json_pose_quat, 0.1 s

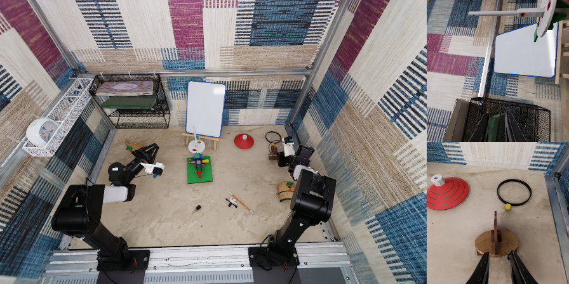R 456 -427 82, 81 12 -57, 14 -99 -1, 21. L 410 195 228, 76 -63 18, 14 -11 -98, 19. Camera -107 -65 902, 62 -1 -78, -2 -100 -1
{"right": {"position": [0.456, -0.427, 0.082], "rotation": [0.035, -0.884, -0.062, -0.462], "gripper": 0.021}, "left": {"position": [0.410, 0.195, 0.228], "rotation": [0.327, -0.270, 0.579, -0.696], "gripper": 0.019}}

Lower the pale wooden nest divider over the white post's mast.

{"right": {"position": [0.456, -0.425, 0.090], "rotation": [0.037, -0.879, -0.075, -0.469], "gripper": 0.020}, "left": {"rotation": [0.328, -0.271, 0.579, -0.696], "gripper": 0.020}}
